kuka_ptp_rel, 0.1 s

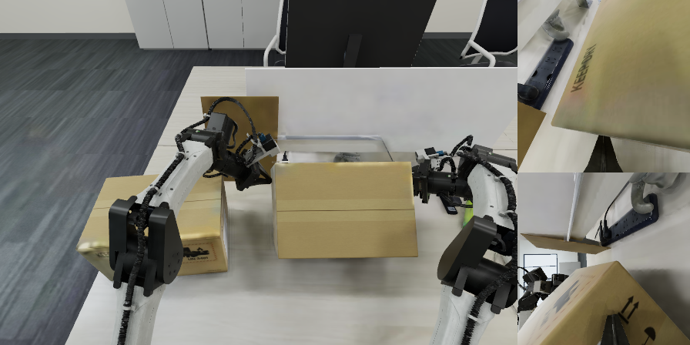R joints -28 148 143 -76 -68 -1, 528 -335 154, 49 79 -37, -4 -40 -92, 0. L joints -12 138 133 -58 47 50, 515 -4 153, 15 -78 -61, -97 -24 8, 0. Camera 4 -4 693, 71 3 -71, 3 -100 -1

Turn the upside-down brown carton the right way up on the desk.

R: PTP_REL {A1 -0.78, A2 -1.81, A3 -3.29, A4 0.99, A5 0.51, A6 0.05}
L: PTP_REL {A1 0.08, A2 -1.28, A3 -2.44, A4 0.08, A5 -0.23, A6 -0.07}
